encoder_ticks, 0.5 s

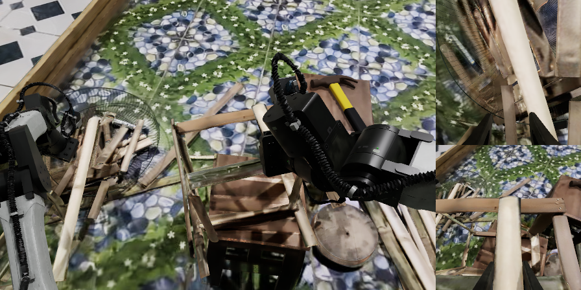R joints 52 82 68 -33 28 29, 303 -58 490, 75 18 -64, 20 -98 -4, 29. L joints 19 166 132 -40 1 38, 550 491 139, 27 6 -96, -31 -94 -15, 41. Camera -48 61 961, 59 -3 -80, -6 -100 0
2634,2978,2819,1674,2372,2383,29,2259,3931,3545,1590,2064,2477,41

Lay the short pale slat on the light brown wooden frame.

2637,2993,2839,1665,2403,2383,24,2267,3970,3589,1549,2029,2457,41
